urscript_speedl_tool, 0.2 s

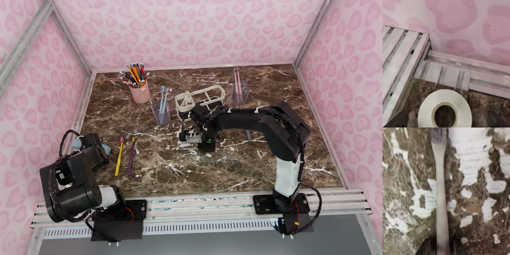R 31 833 418, -19 98 0, 5 1 100, 23. L -485 807 272, -79 58 -21, -27 -1 96, 76. Camera 847, -2 85 53, 100 2 0

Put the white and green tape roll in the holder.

speedl(in_tool([0.000, 0.000, 0.000, 0.00, 0.00, 0.00]), a=5) # right
rq_move(190) # right
speedl(in_tool([-0.028, -0.001, 0.017, 0.02, -0.01, -0.01]), a=5) # left
rq_move(43) # left
